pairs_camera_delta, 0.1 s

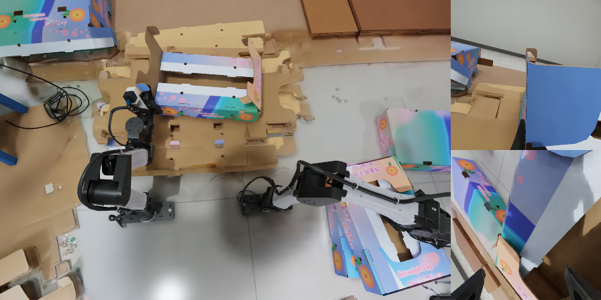R 565 175 798, 47 -6 88, -63 67 38, 84. L -279 -220 912, 2 -98 21, 97 -3 -23, 3. Camera 1017, 3 -36 -93

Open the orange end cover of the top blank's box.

R: position x=-10 y=-31 z=-2 rotation rx=+0.9 ry=-0.4 rz=-15.9 grip=+1 | L: position x=-1 y=-2 z=+1 rotation rx=-1.2 ry=-0.1 rz=-0.3 grip=-3
